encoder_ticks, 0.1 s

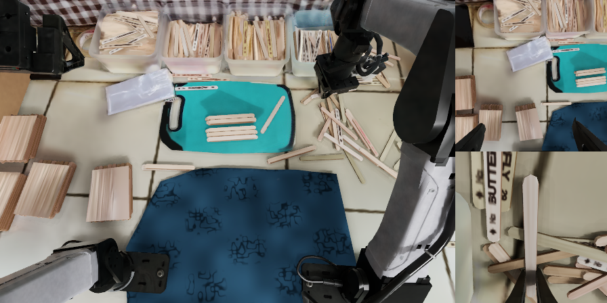R joints 3 132 103 -62 1 77, 438 -210 15, -1 -1 -100, -96 -28 1, 10. L joints 12 77 94 -82 6 11, 276 271 299, 45 0 -89, -1 -100 0, 92. Camera 53 2 555, 36 4 -93, 6 -100 -2
2082,3550,3215,1348,2063,2924,10,2180,2919,3117,1117,2114,2175,92

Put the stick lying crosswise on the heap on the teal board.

2083,3513,3218,1347,2067,2925,2,2180,2919,3117,1117,2114,2175,92
